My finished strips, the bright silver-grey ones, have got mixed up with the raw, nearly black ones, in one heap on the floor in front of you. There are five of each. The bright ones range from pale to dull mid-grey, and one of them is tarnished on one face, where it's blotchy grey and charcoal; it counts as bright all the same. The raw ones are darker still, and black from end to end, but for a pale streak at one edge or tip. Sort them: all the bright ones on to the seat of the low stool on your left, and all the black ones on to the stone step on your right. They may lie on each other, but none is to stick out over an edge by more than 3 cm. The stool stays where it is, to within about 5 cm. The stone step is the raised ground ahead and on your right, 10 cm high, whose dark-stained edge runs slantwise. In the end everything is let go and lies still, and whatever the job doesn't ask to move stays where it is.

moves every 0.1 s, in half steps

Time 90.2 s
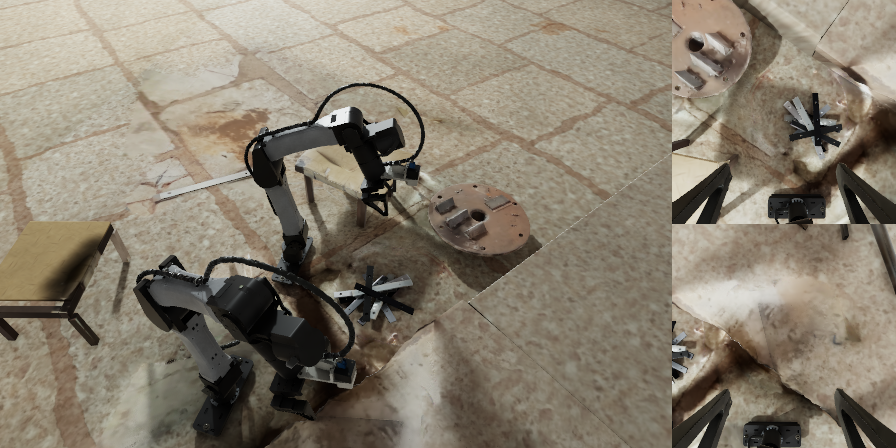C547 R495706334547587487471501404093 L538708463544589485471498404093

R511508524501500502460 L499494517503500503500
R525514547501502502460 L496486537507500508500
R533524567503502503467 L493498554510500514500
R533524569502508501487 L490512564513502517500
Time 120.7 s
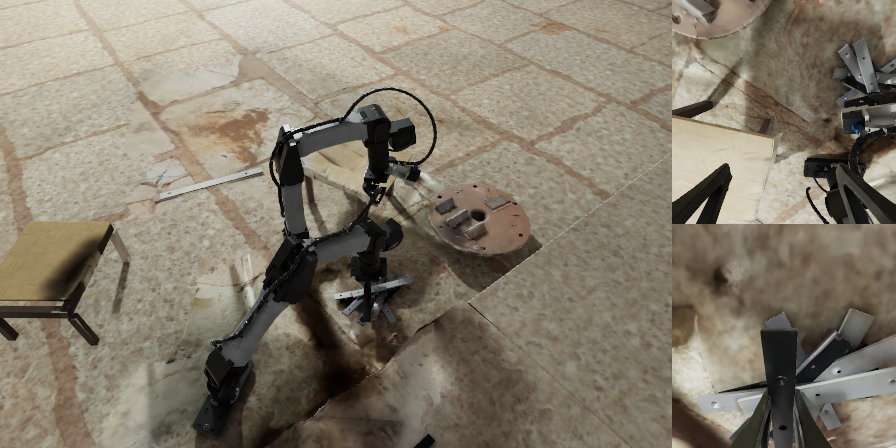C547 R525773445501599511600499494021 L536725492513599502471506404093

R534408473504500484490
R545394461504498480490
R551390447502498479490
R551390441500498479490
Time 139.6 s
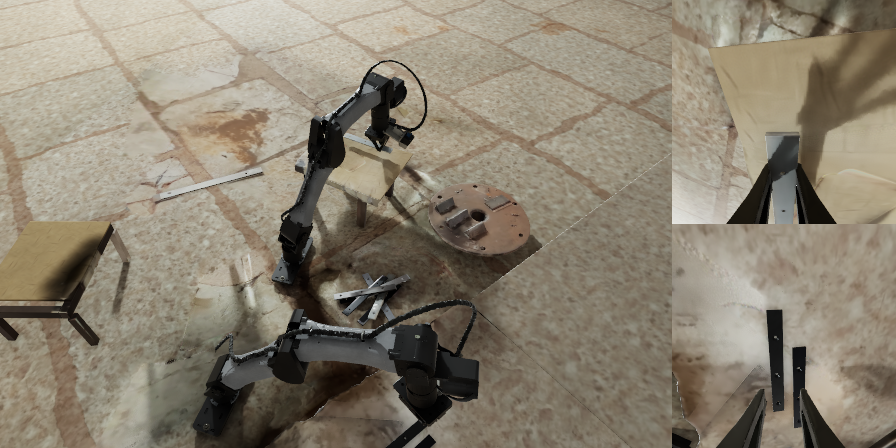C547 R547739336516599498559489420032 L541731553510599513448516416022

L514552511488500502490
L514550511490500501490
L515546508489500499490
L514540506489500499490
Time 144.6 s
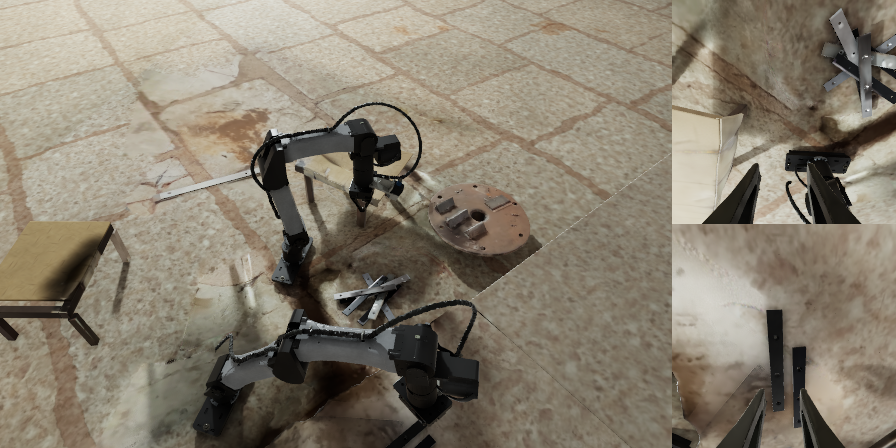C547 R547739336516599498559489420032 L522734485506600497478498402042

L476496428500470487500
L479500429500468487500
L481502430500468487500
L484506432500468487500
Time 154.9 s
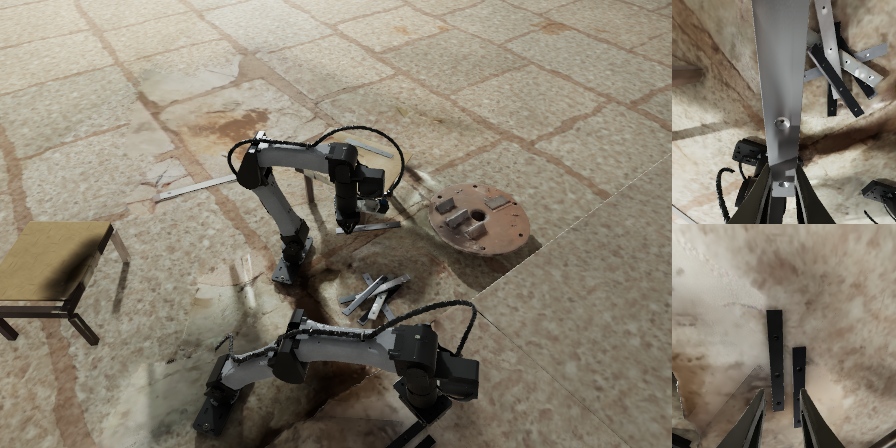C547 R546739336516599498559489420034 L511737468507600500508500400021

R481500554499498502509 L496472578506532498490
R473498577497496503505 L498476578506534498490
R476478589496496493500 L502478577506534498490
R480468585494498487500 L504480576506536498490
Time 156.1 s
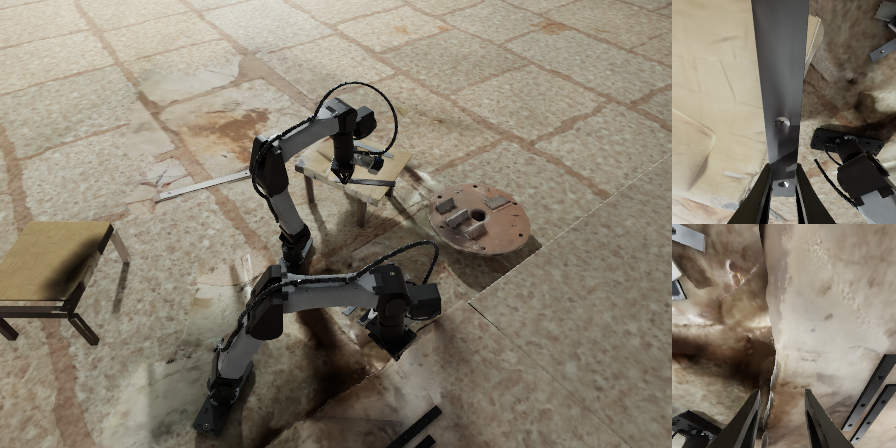C547 R533746376507600496568492427041 L510727509506599508482509402021

R473492577498502494500 L517498585500532500490
R471494578498502494500 L518502587500530500490
R471496578498502494500 L518502587499530498490
R471496576498502494500 L518504587499528498490
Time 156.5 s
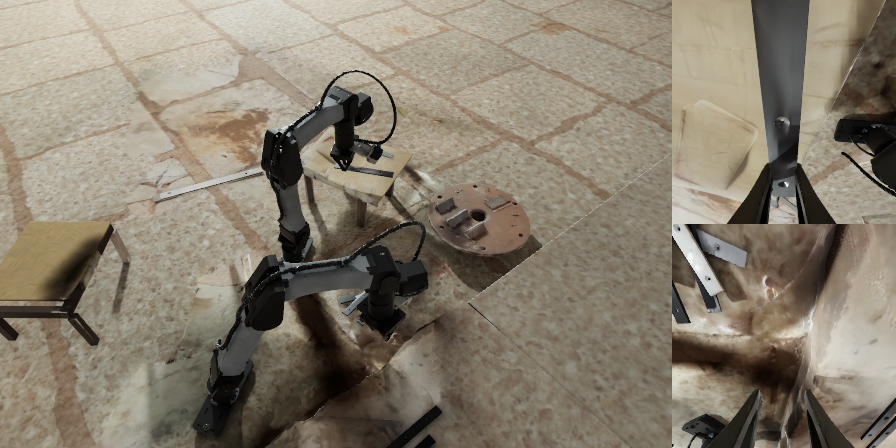C547 R528749391506600495571493430041 L510726524505599509472510405021

R471496576498502494500 L518506589499528498490
R472498573499502496500 L520510586499528498490
R470502574 L518512589499528498490
R470510574498502499500 L518516587499526498490
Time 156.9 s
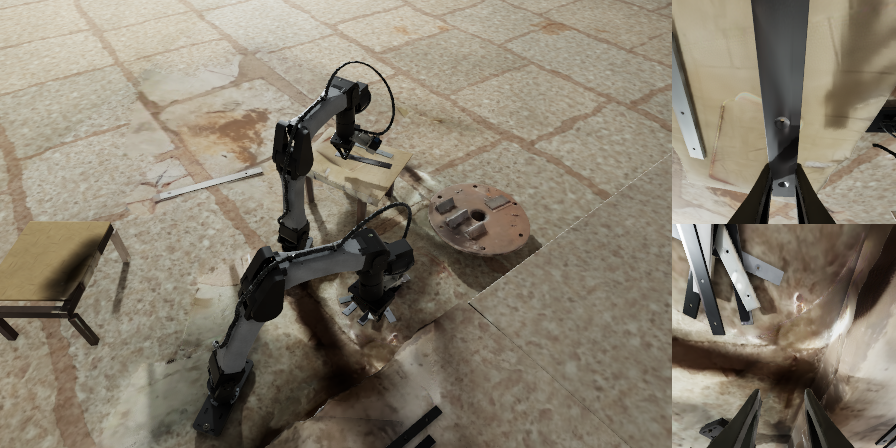C547 R524749404507600495573492432041 L511726538504599510462511408021

R471516576 L516518589497526497490
R472524575496502501500 L516524587497524497490
R477528576497502503500 L515530585495524497490
R490520551 L514528554493520498490
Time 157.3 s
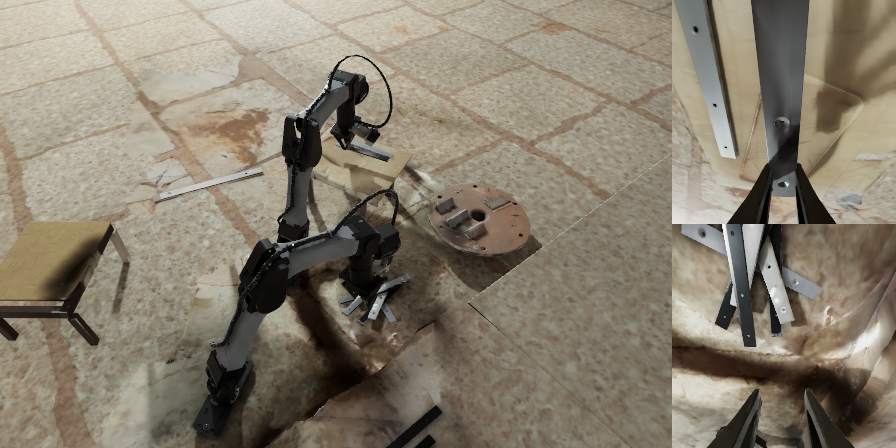C547 R518753417505600494575493434041 L511727552504599511454511412021

R492514544 L513532544491518498490
R489512539498504499500 L513534536489514497490
R490512543 L511536538489512497490
R492512536 L509536529489508497490
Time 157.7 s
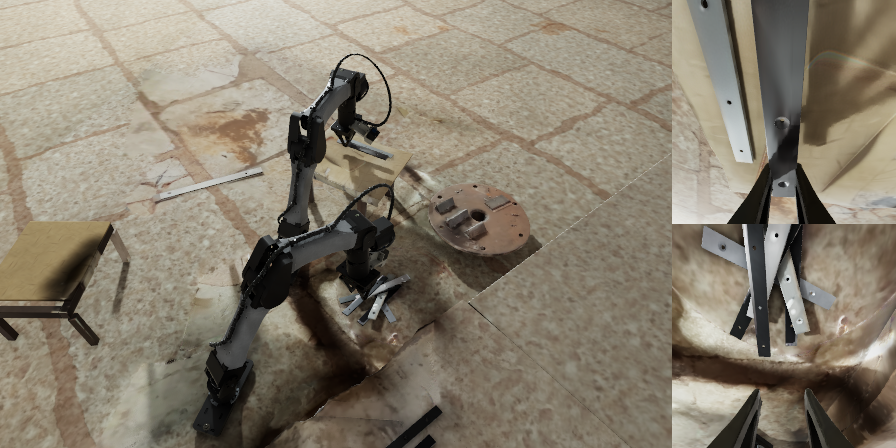C547 R516755423504600494575493434041 L512730559503599510450510414021

R492514528 L508536514487508498490
R498512520 L511530507489506497490
R499514519 L510528505488504495490
R499516519 L509530503488502495490
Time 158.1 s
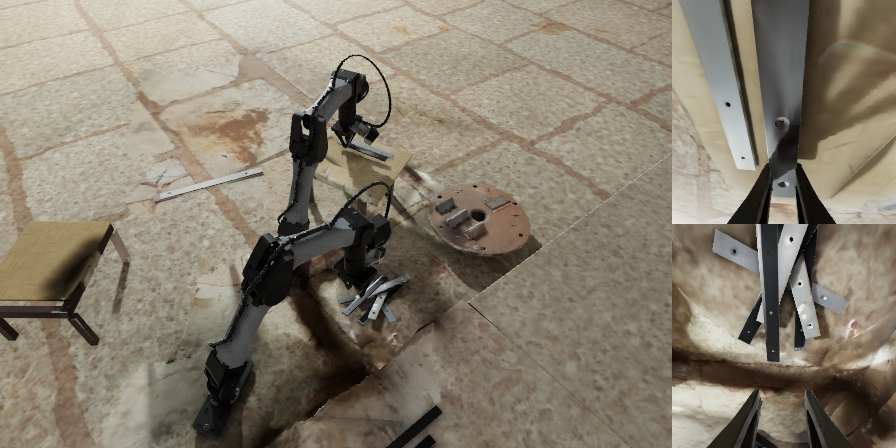C547 R515757426504600493574493433041 L512732561502600508448508415021

R499516519 L509530503488502495490
R499516517 L509530503488502495490
R498516515 L509532503488502495490
R500516513 L509530503488502495490
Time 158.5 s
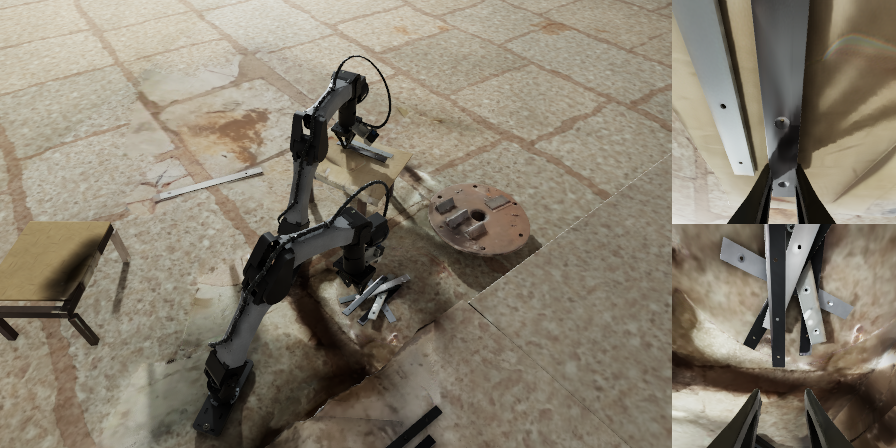C547 R515759429504600494574493433041 L512734561501600507448507415021

R500514508 L511526501490502495490
R499512504 L511524501490502495490
R501508502 L511522501490502495490
R501508502 L511522501490502495490
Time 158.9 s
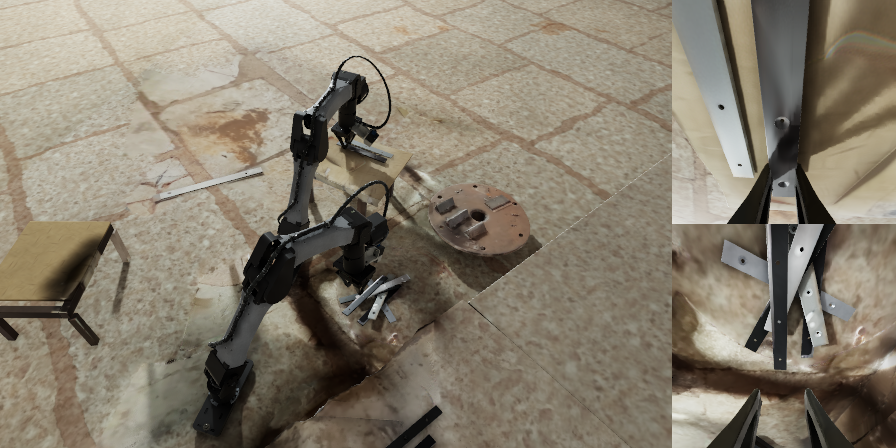C547 R515759429504600494574493433041 L512735561501600506448506415021

R500508500 L511522501490502495490
R500508500 L510518497492502494490
R500508500 L508510498494502495490
R498506499 L508508498496502495490
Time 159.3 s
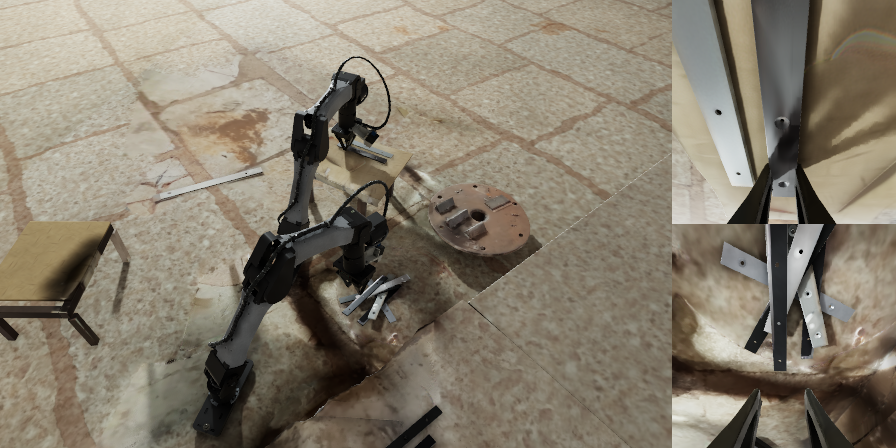C547 R515759430505600494574492433041 L512736562502600504448504415021

R498506499 L507508496
R498504499 L508508498
L508508498
L506506498
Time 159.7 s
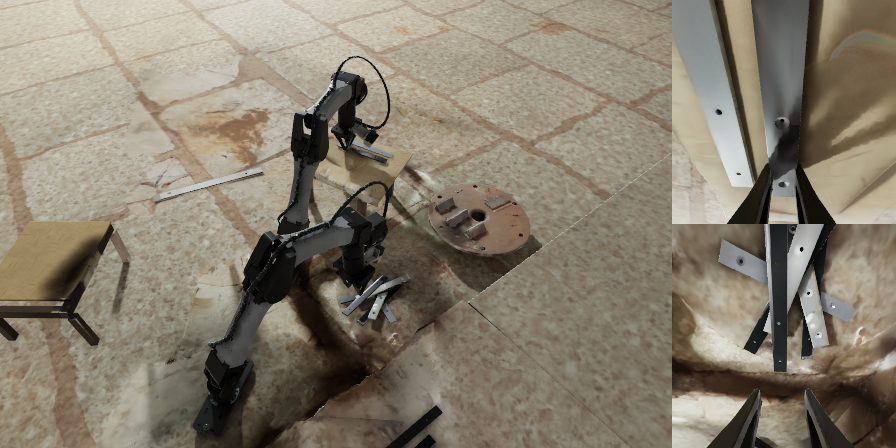C547 R515760430505600493573491433041 L512736562503600504448505415021

L504506499
L504506499
L504506499
L503506497
L503506497
L501506498
L501506498
L503506497
L501506498
R499520498 L501506498498500501514
R499542498498498499500 L503506497498500501512
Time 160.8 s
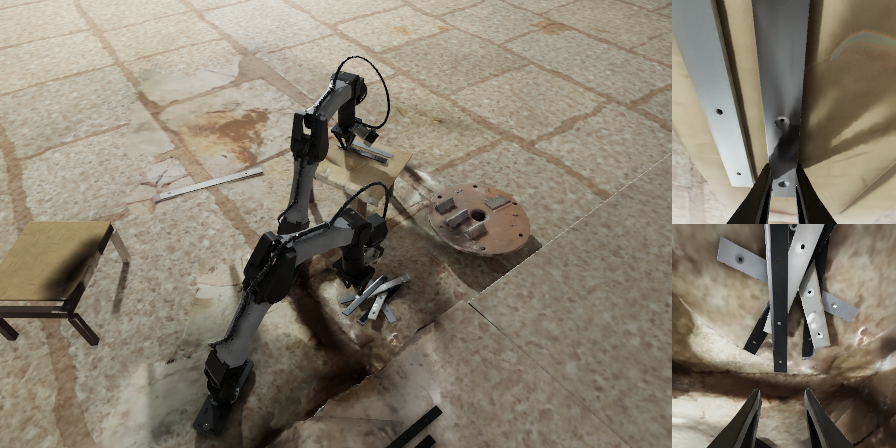C547 R514762429504600492574491433041 L512736562504600505448506415027

R501556498 L503494497498500501511
R507558504500498494500 L497484490496500501500
R514556506502500491500 L497460490504500499500
R517556507501500489500 L496440493511500497500
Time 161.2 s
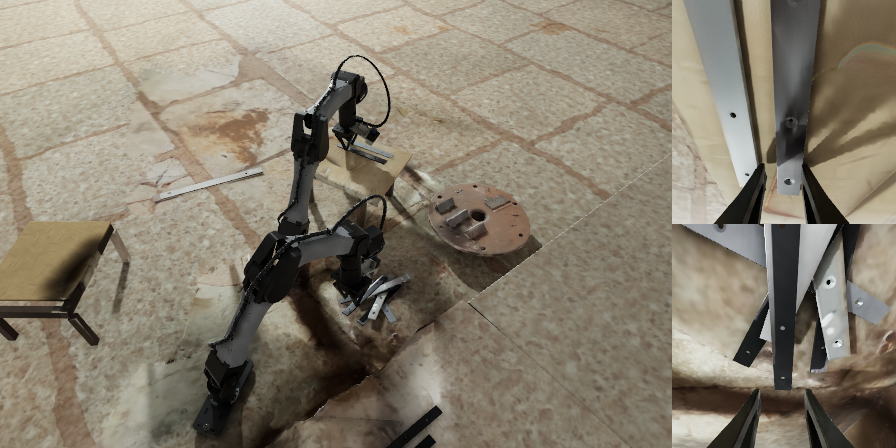C547 R513772428504599489574490433041 L514735563507600504448507415033

R517538507502500491500 L490440495514498498500
R517524507502500491500 L488432495518498499500
R515512508504500493500 L485428492520498498500
R512508505503500495500 L485420492522498498500
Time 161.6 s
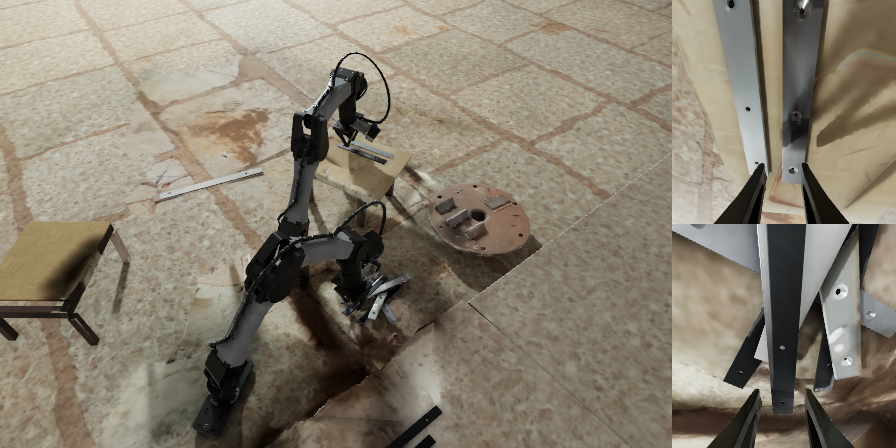C547 R514777428506599489574488434041 L515732563509599507448511415033

R507508504 L485420492522498498500
R507506502 L485428492520498498500
R506506500 L484438490516498499500
R504506501 L484442490516498499500
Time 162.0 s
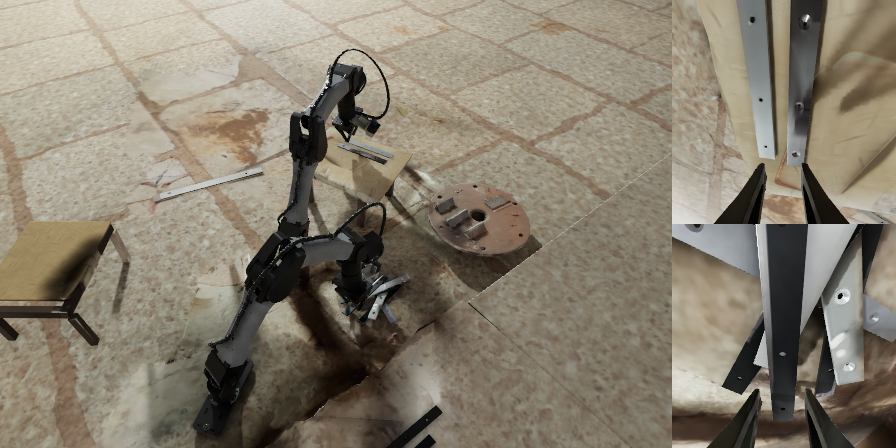C547 R514778429507599490574488434041 L515727563512598512448517416033

R504506499 L485440492516498499500
R504506499 L483438493519498501500
R504506499 L483438493519498501500
R506504498 L483446491517498501500
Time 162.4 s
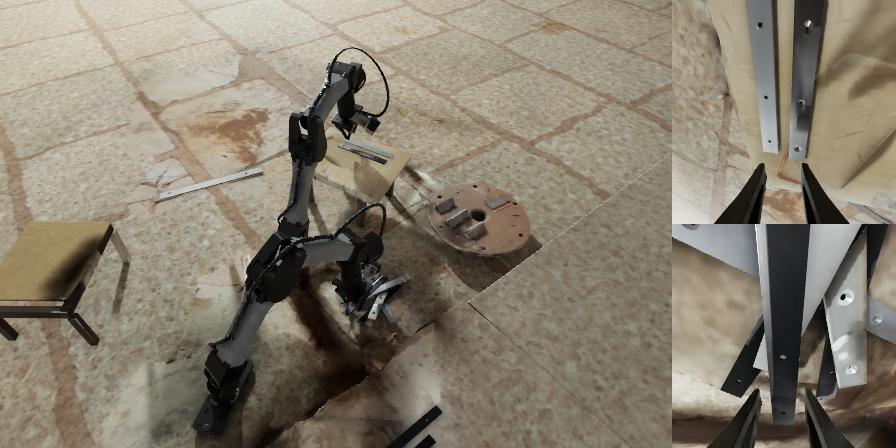C547 R514779429507599490574488434041 L515724563514598515448520417033

R504502499 L483450493515498502500
R504502499 L483456493513498502500
R504500499 L484458494513498502500
R504500499 L484460494513498502500
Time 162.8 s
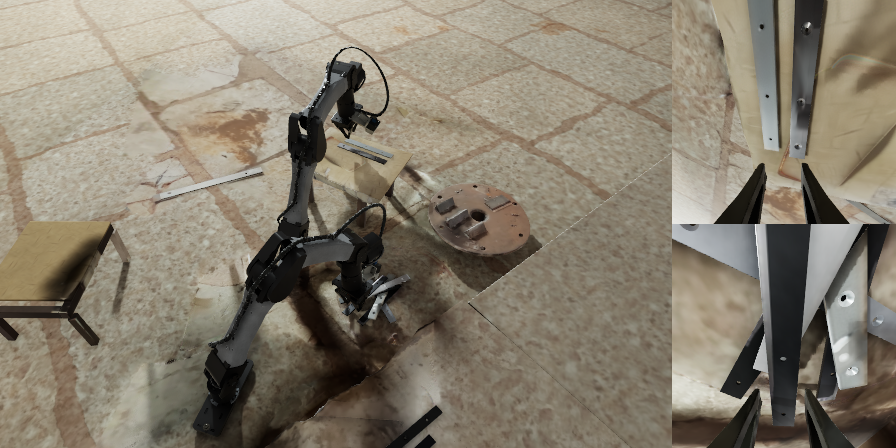C547 R514779429507599490574488434041 L515723563514598516449521417033

R504500499 L484460494513498502500
L486462494511498503500
L486474496509498503500
L489492499504498505500
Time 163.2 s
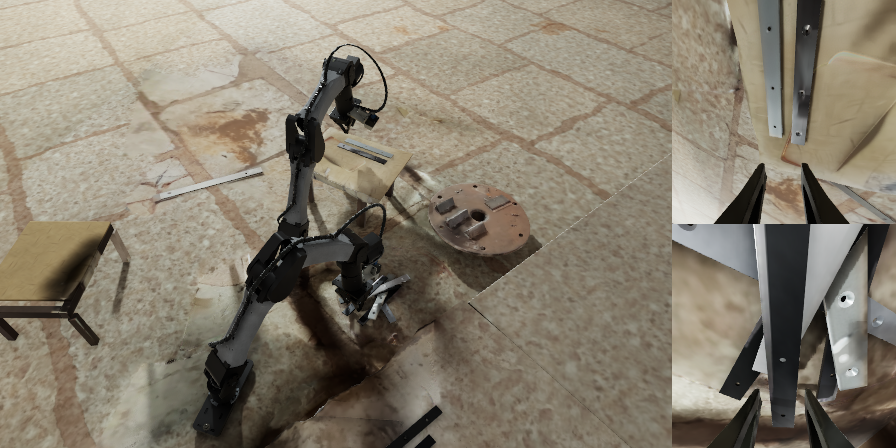C547 R515779429507599490574488434041 L513717562515596522449526418033

L494506500
L499510502
L501510502
L503510503
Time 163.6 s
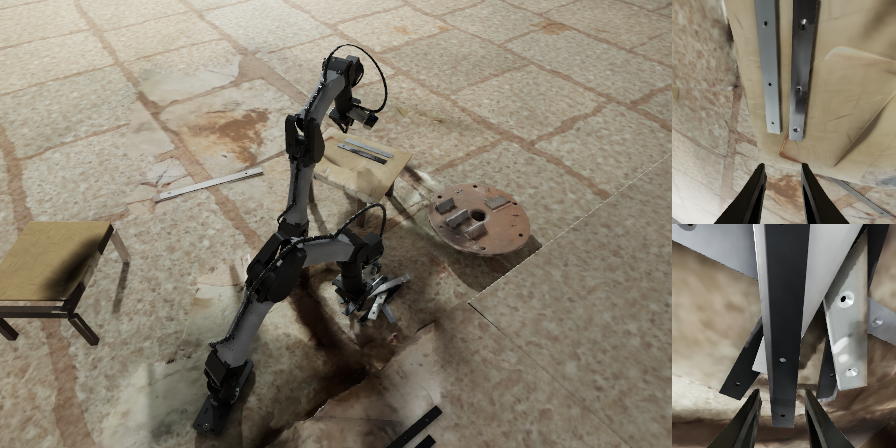C547 R515779429507599490574488434041 L513717562513597522449526418033

L503510503
L503508503
L503508503
L503508503
L503508503
L502504501
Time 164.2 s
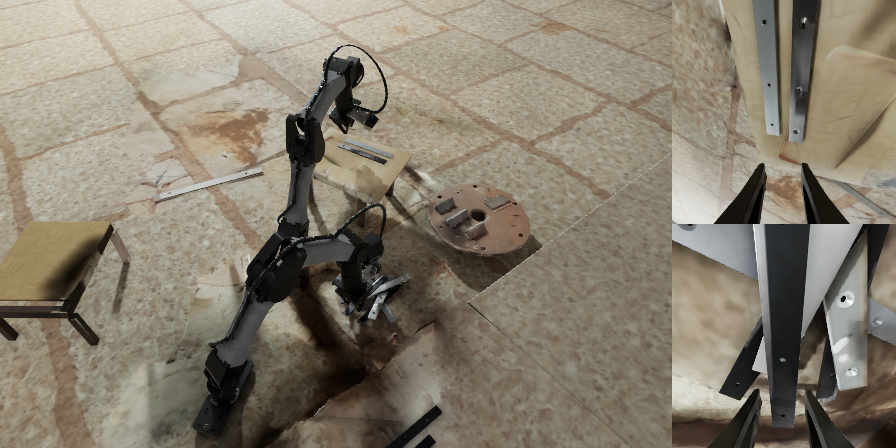C547 R515779429507599490574488434041 L513718562512597521449525418033

hold
hold
hold
R502498499502500499472
R500500500502500499472
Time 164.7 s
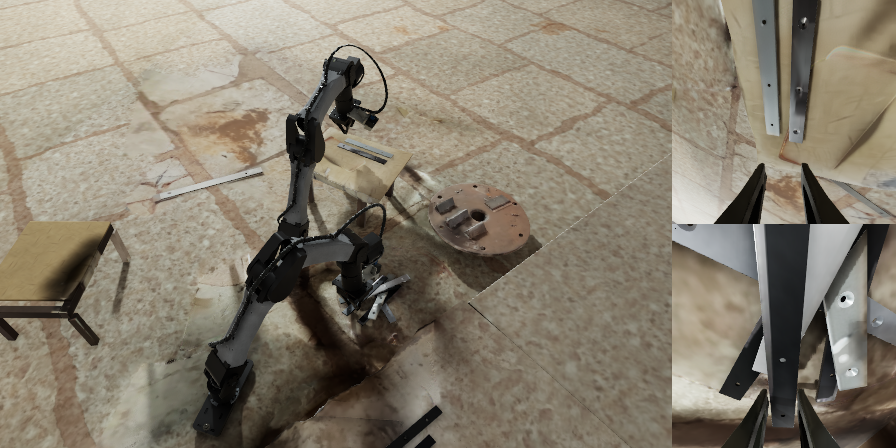C547 R515779429507599490574488434025 L513718562512597521449525418033

R500500500500500500485
R498500501500500500493
R498500501500500500493
R500498500500500500493
R499492498500500500479
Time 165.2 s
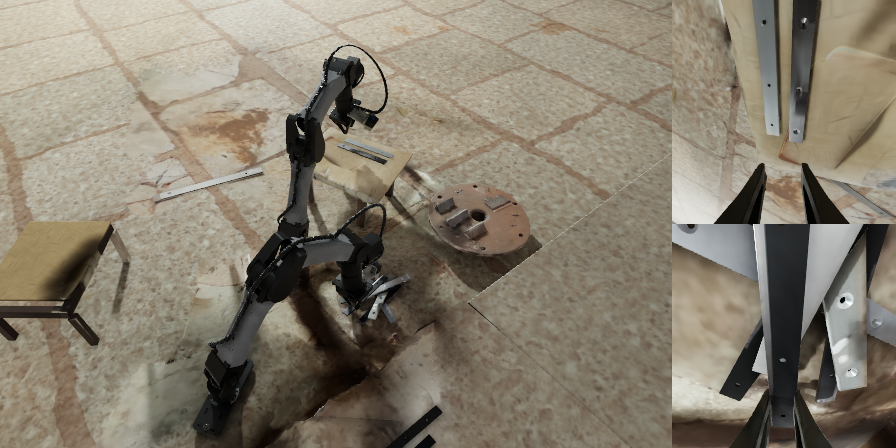C547 R515779429507599490574488434021 L513718562512597521449525418033

R499486498
R500466500502500501490
R498448501
R503420497508500506490
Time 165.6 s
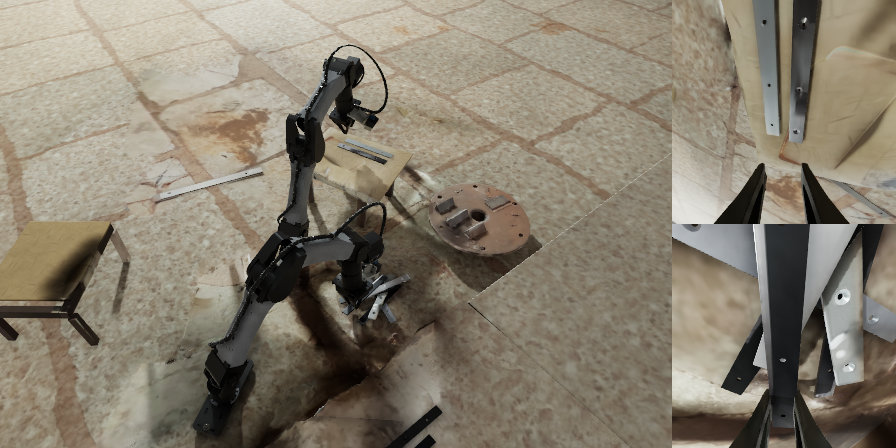C547 R515777429506599489574488434021 L513718562512597521449525418033

R507398494513500509490
R514388477516500510490
R516386462516500512490
R513394452514498512490
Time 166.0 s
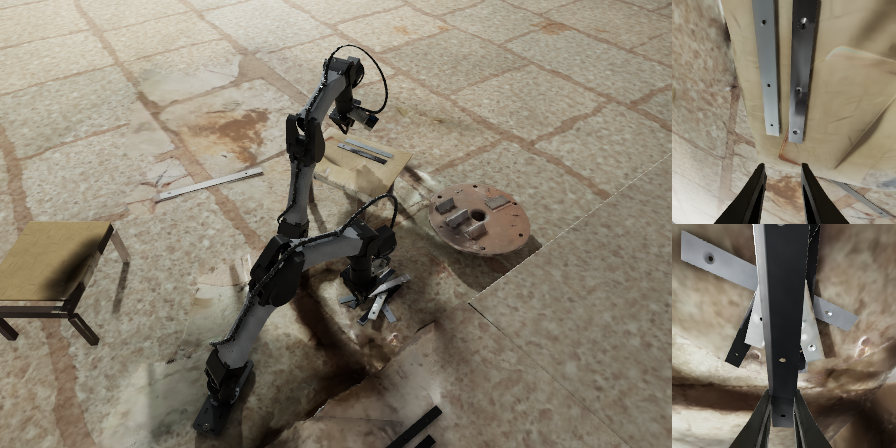C547 R520765426502600495573495432021 L513718562512597521449524418033

R512398450514496511490
R500424466511494507490
R487446485508494506490
R480464498506494505490
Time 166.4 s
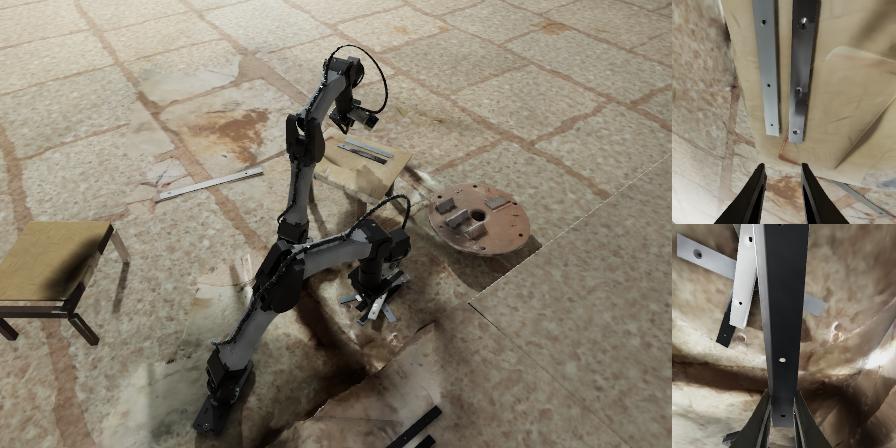C547 R523758419498600497573499431021 L513718562512597521449524418033

R483466505507496502490
R490466507508496500490
R492466507508498498490
R493466506507498496490
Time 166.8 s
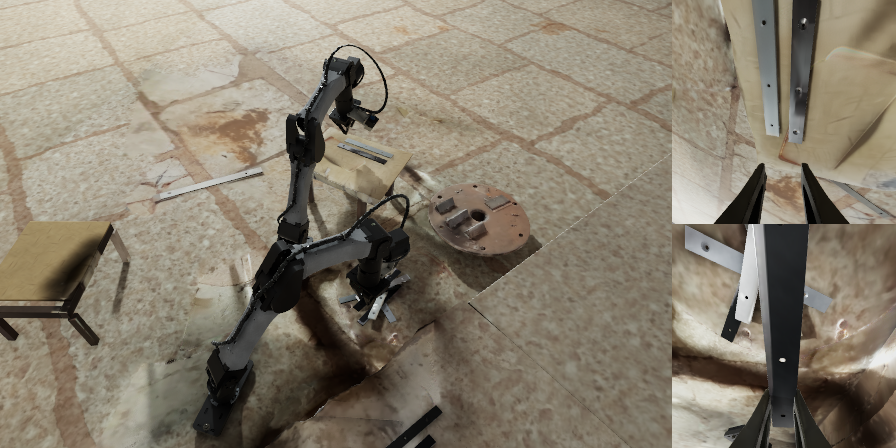C547 R521757419497600498574501432021 L513718562512597521449524418033

R497472505505498496490
R499482504
R499496504
R498506501
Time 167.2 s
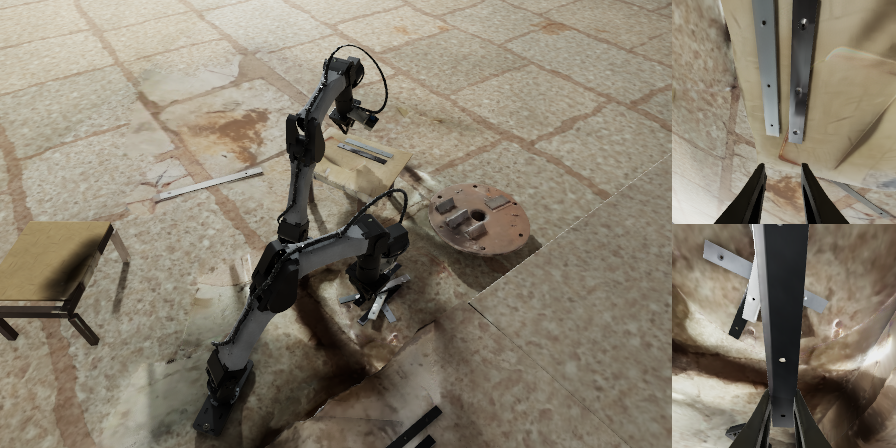C547 R521753420499600501574502433021 L513718562512597521449524418033

R498506499
R499506498
R499506498
R499506498
R499506498
R499506498
R499506498
R499506498
R503492476498502501490 L509498474499494498511
R506478457498504501490 L518498449499490496511
R509472433 L526494425498484494506
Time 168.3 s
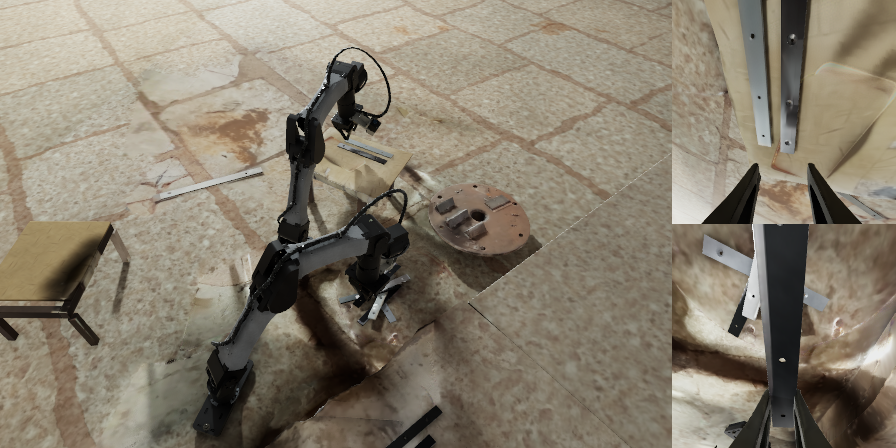C547 R521753418498600500574502433021 L515721557512598517450521416043

R511464413499506498490 L526482419502478493500
R513464404501508498490 L523480422504474493500
R510468407499506498490 L519490425500470494500
R509476412 L519498430499468496500
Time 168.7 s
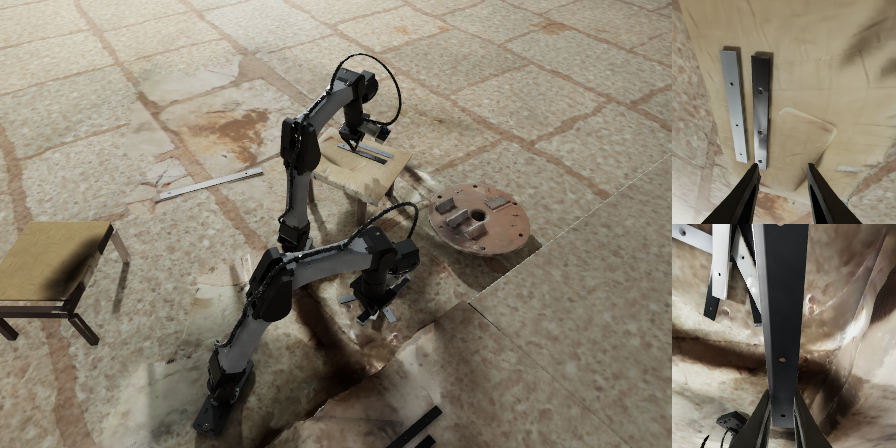C547 R524749404498600501571502429021 L520720541513598515457519412043

R508482414500502500490 L517500432499468496500
R509486412500502500490 L517500430499468498500
R508484410499502498490 L517498430499466496500
R509484412499502498490 L517500430499466496500
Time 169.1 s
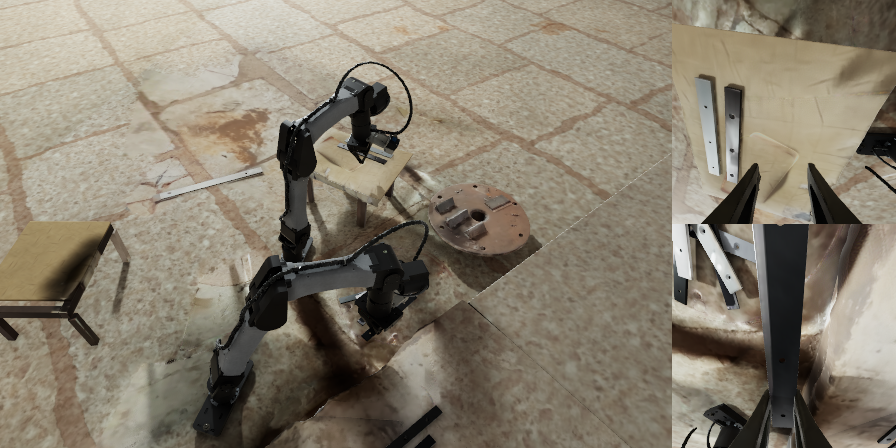C547 R526747390498600501568502427021 L525722528512599511467515407043

R510486414499502498490 L517502430499466498500
R510488414 L517504430499466498500
R509490412499502498490 L519504432499466498500
R507492412 L517506432499464498500
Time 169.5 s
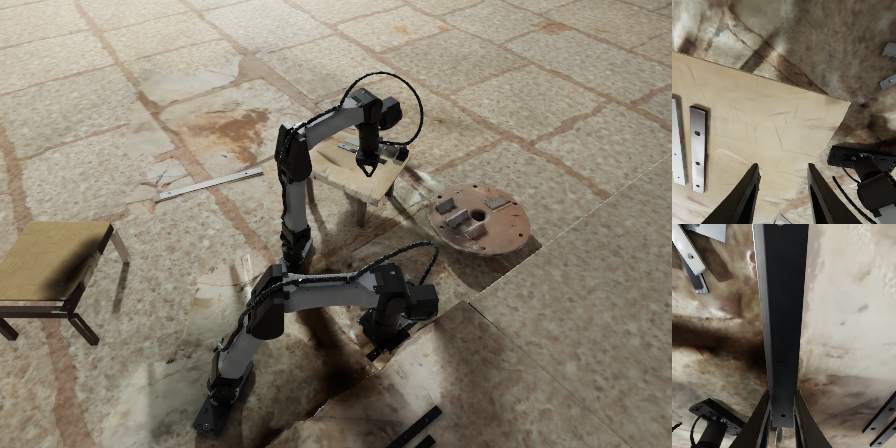C547 R528747376498600501566502425021 L530724514510599508478511403043

R507492412498502499490 L518506434499464498500
R508494414498502499490 L518510434499464496500
R510498414498502499490 L518510436499464496500
R513502412498502499490 L520510435499464496500
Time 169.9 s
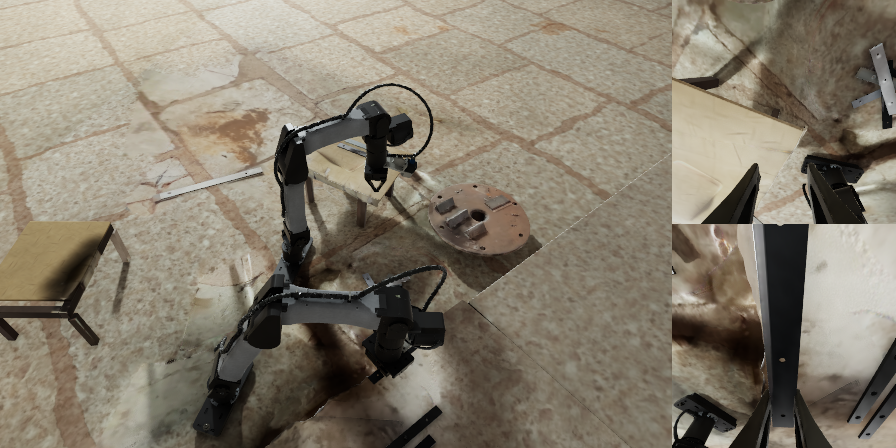C547 R529747362498600501564502423021 L534728500509599506490507401043

R517508411498502499490 L524510434499466496500
R520518413498502499490 L524514434499466496500
R520532415 L525518436497464497500
R521548418499502502490 L527520436497464497500
